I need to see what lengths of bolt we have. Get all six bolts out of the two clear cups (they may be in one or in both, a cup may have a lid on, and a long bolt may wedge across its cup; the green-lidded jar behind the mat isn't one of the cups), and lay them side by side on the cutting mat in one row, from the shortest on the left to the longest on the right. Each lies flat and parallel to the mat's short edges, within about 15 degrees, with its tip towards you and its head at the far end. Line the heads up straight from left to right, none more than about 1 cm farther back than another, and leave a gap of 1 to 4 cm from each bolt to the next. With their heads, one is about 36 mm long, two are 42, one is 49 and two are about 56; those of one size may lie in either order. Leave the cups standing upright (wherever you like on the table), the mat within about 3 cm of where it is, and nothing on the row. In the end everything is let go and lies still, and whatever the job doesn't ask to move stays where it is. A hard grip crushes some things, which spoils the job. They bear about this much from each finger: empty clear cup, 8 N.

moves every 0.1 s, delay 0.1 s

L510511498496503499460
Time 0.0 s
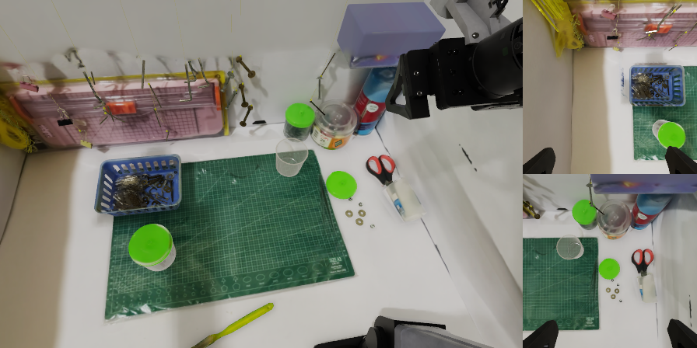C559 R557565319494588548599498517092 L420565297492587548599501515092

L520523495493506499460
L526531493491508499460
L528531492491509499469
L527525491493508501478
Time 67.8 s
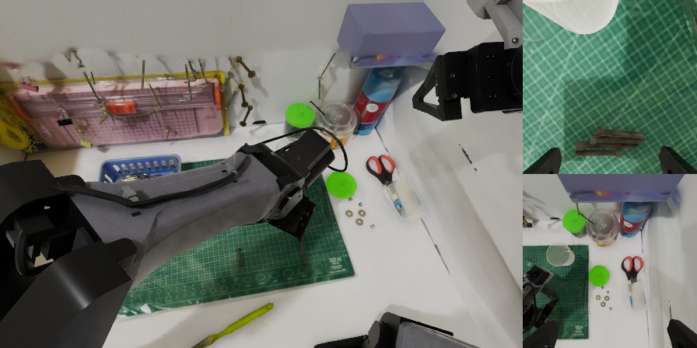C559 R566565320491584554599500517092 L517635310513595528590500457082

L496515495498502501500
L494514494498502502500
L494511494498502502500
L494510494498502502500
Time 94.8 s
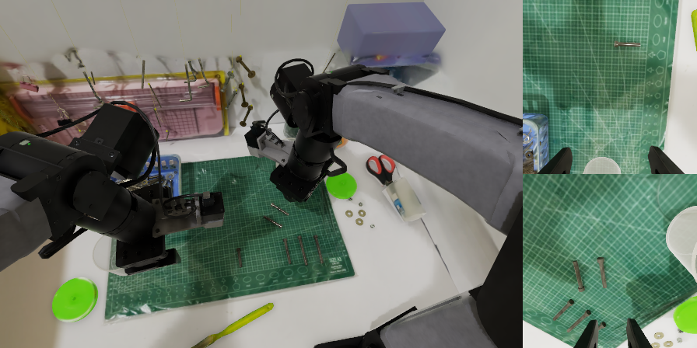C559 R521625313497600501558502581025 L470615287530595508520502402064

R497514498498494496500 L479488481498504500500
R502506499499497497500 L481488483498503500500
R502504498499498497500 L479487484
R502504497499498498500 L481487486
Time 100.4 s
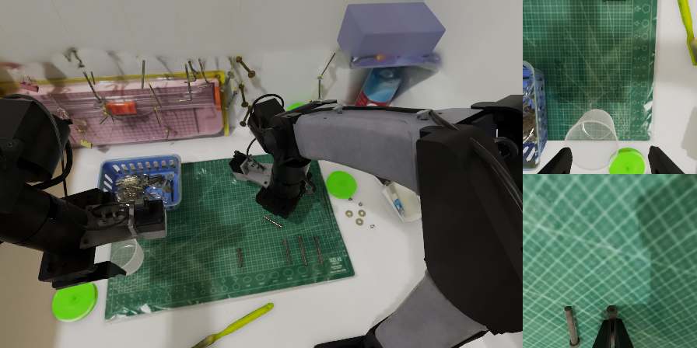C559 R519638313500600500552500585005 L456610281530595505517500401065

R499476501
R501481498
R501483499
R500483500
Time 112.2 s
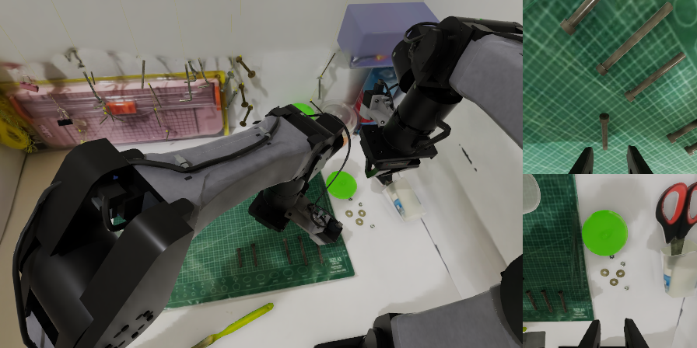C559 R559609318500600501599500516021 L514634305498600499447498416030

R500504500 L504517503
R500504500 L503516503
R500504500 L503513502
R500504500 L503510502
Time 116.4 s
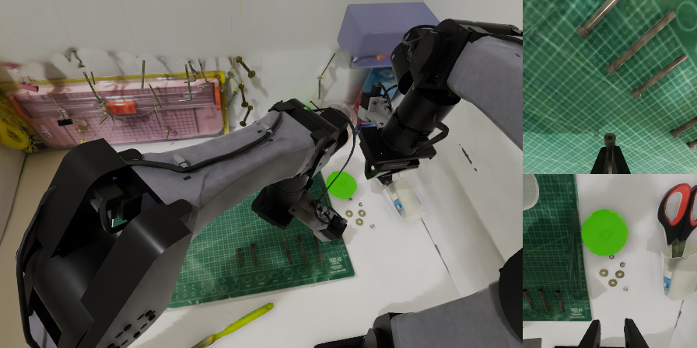C559 R559610318500600500598500518021 L516632306499600500446499416005

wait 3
L500502498500492500496
L500502496500484500496
L500502495500477500496
L499503493500473500496
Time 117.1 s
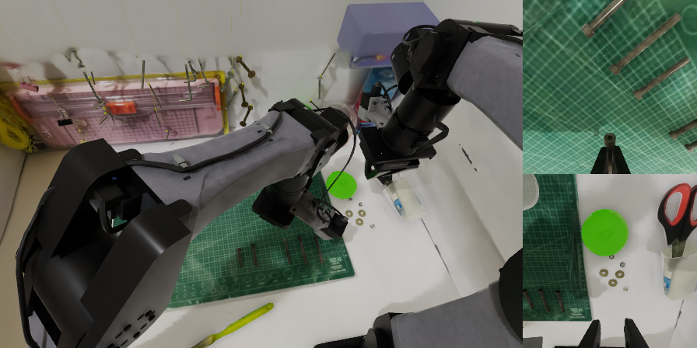C559 R559610318500600500598500518021 L516631305499600500454499411005

L498504491500472500496
L497506490499471500496
L498507492500470500496
L500507493500469500496
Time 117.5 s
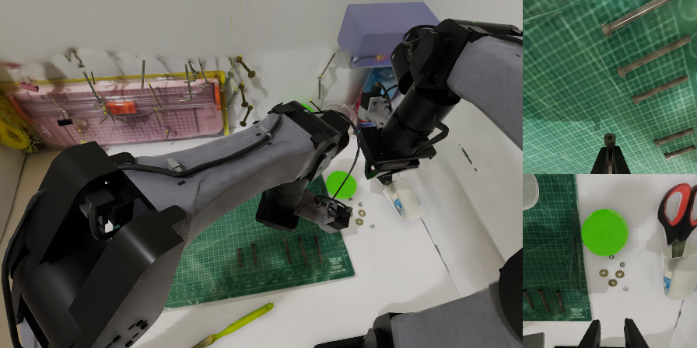C559 R559610318500600500598500518021 L515631303498600499478499403005

L501507493500469499496
L501507493500469499496
L500507493501470499496
L501506493501470499496
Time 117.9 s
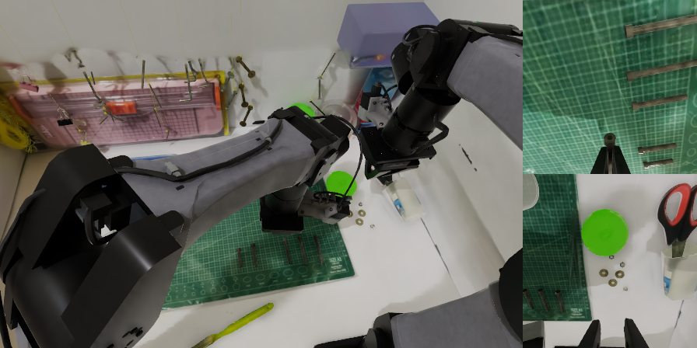C559 R559610318500600500598500518021 L515631301498600499502499400005

L501506493501470499496
L501506494501469499496
L501507494501469499496
L501507494501469499496
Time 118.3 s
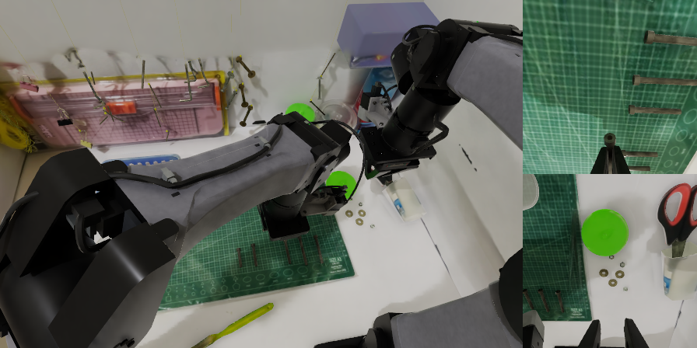C559 R559610318500600500598500518021 L515631299498600499531500405005

L501507494501469499496
L501507493500469499496
L501507493500469499496
L501507493501469499496
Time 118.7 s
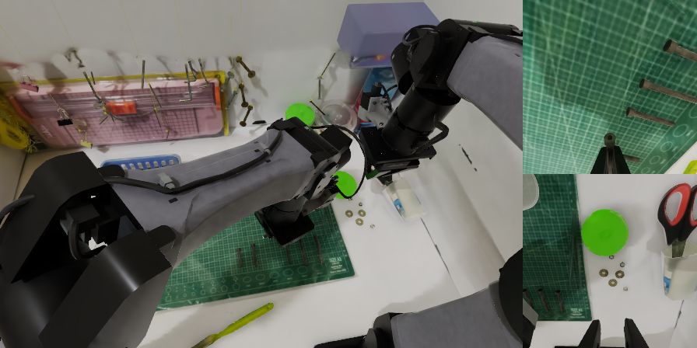C559 R559610318500600500598500518021 L515632297498600499553500415005

L501507493501469499496
L501507493501469498496
L501507494501469498496
L501507494501469498496
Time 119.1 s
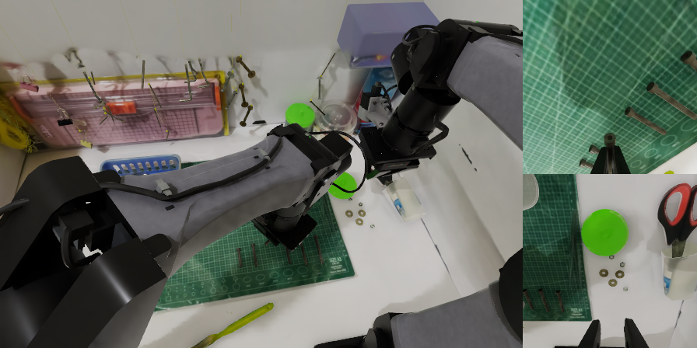C559 R559610318500600500598500518021 L514632295498600499576501435005

L502507494501469498496
L502507493500470499496
L502507493500470499496
L501507493500469499496
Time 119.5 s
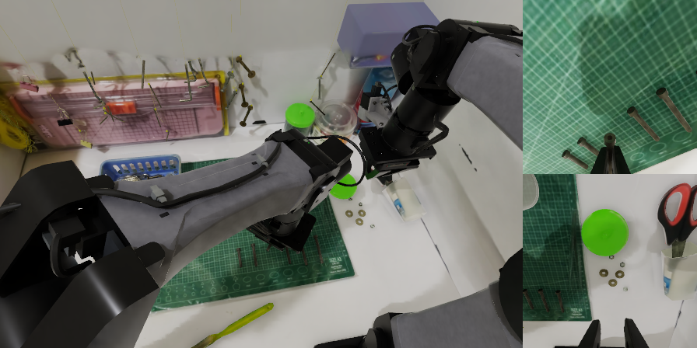C559 R559610318500600500598500518021 L514632293498600499591501458005

L500507492500469499496
L500507492500469498496
L501507492501469498496
L501507493501469498496
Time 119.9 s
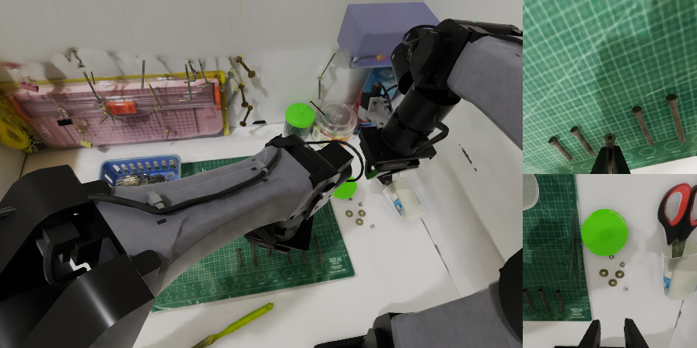C559 R559610318500600500598500518021 L514632291498600499598502481005

L502507493500470498496
L502507493500470499496
L501508494500477499496
L501508495500485499496
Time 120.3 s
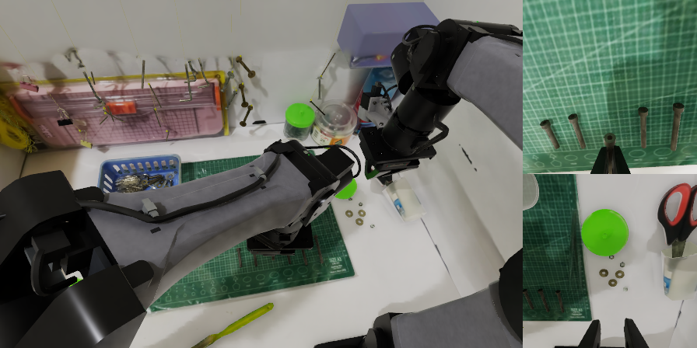C559 R559610318500600500598500518021 L514632290498600500600502509005

L501507497500491499496
L501506498500494499496
L501506498500496499496
L501506498500497499496
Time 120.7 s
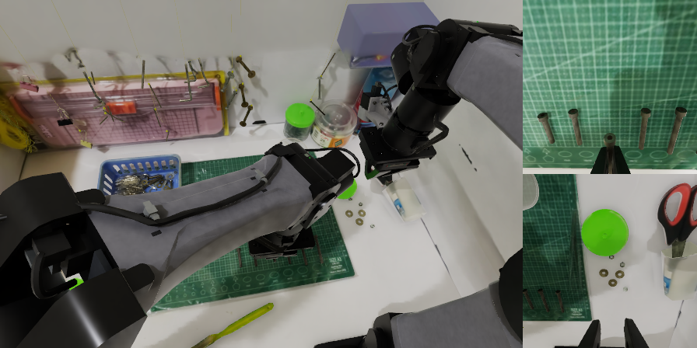C559 R559610318500600500598500518021 L514633289498600500599502515005

L500506498
L501504499
hold
hold
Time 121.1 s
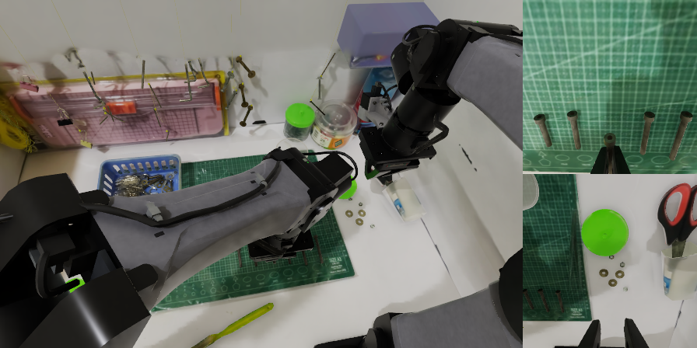C559 R559610318500600500598500518021 L514634289499600500598501517005

hold
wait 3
L498504500
L498507501
L498509501
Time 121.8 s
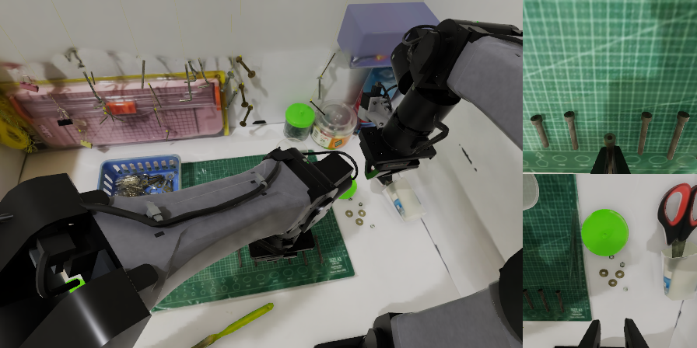C559 R559610318500600500598500518021 L514635289499600500598501518005

L498510503
L498512504
L498513504
L498512503
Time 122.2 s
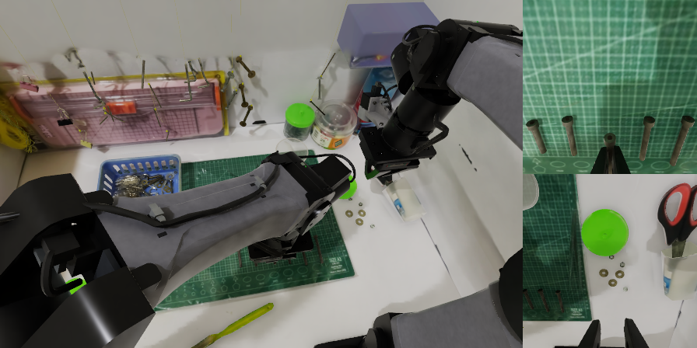C559 R559610318500600500598500518021 L515636289500600500598500517005

L498510503
L497510502
L496509502
L496509501
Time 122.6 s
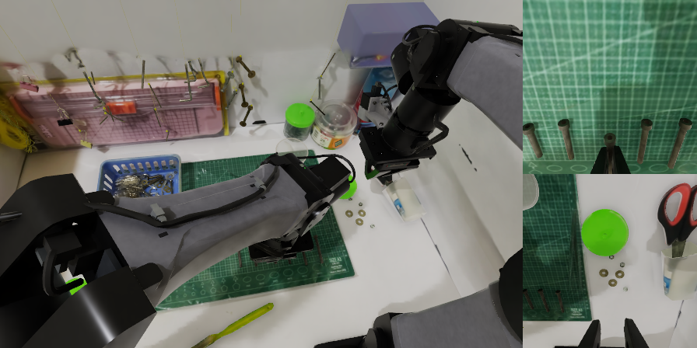C559 R559610318500600500598500518021 L515636289501600501598499517005

L496509501
L496509500
L496509500
L496508500
L497507500
L499503500
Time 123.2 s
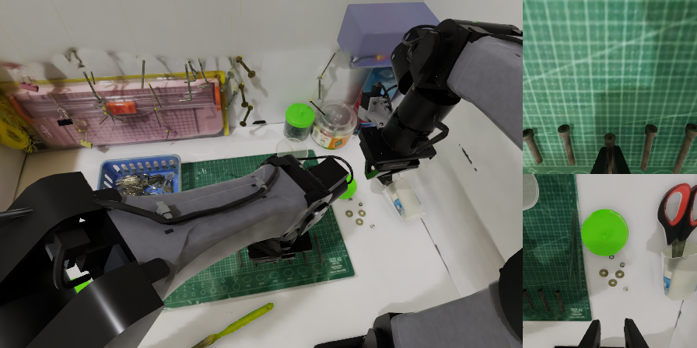C559 R559610318500600500598500518021 L514638289500600500599500517005

hold
hold
hold
L501497501500500500518
L502495502500500500518
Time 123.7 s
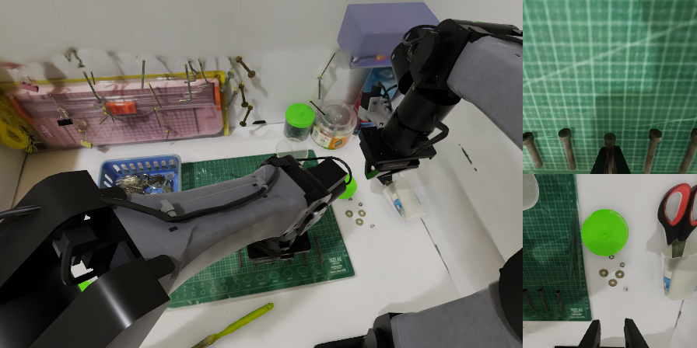C559 R559610318500600500598500518021 L514639289499600500599501517008

L503490502500500500514
L503486503
L503479503
L502475502
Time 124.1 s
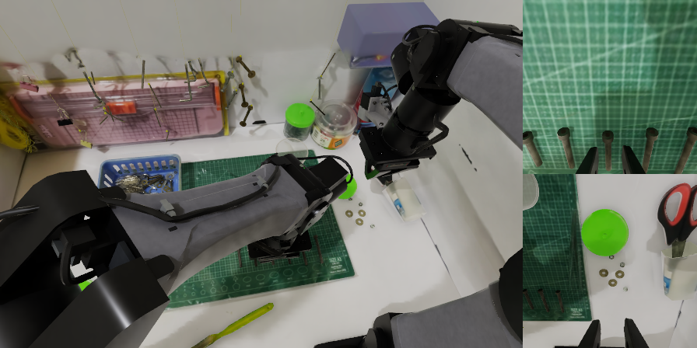C559 R559610318500600500598500518021 L515638290500600500599500517022

L501459495
L501445490
L502433485
L501425481
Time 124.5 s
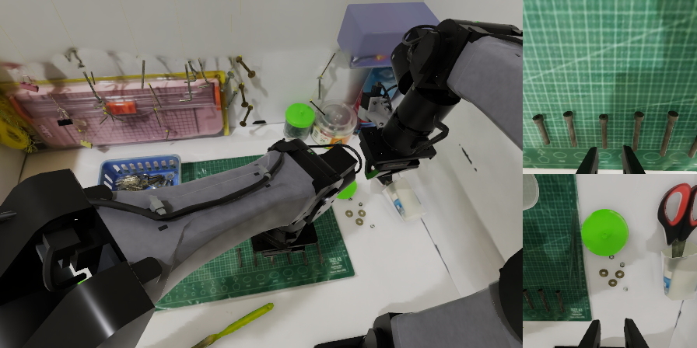C559 R559610318500600500598500518021 L516631290499600499599501517022

L499438481
L496456484
L493473488
L494480491
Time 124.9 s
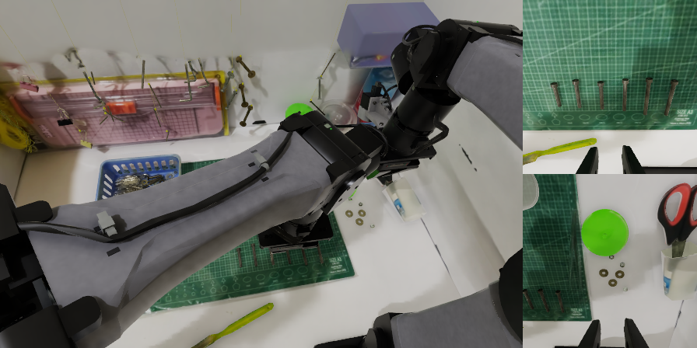C559 R559610318500600500598500518021 L517619288498600499599502516022

L497480493
L499480494
L500481496502499498500
L502483498502499497500
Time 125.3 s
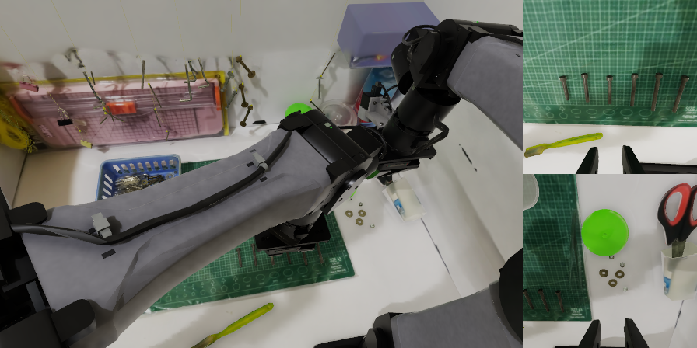C559 R559610318500600500598500518021 L516616286498600498599503517022

L501490499
L500498500
L500503500
L501503500
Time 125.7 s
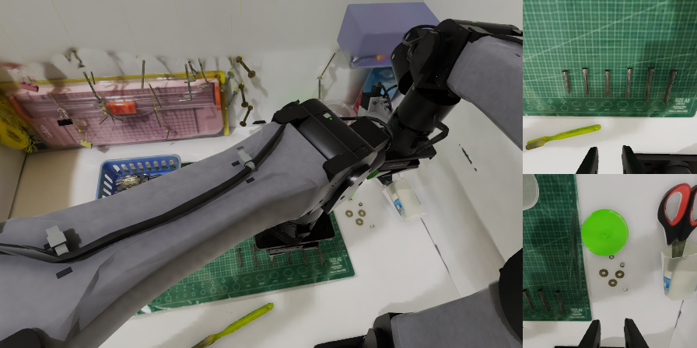C559 R559610318500600500598500518021 L516613286500600500598500518022

L501503500
L500503500
L500503500
L500503500
L500503500
L500503501
L500503500
L500503500
L500503500
L500503500
L500503501
L500503500
L500503500
L500502500
L501502501
L501501501
hold
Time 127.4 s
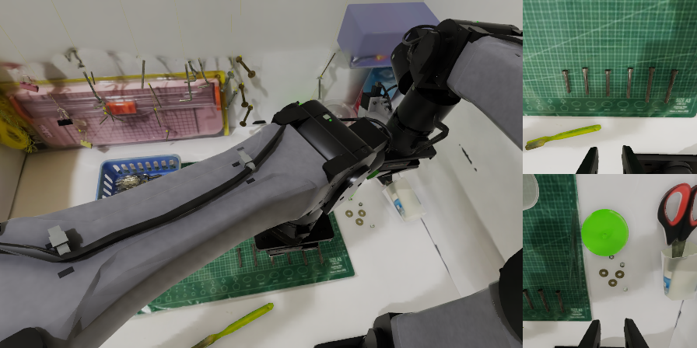C559 R559610318500600500598500518021 L516613286500600500598500518022

done
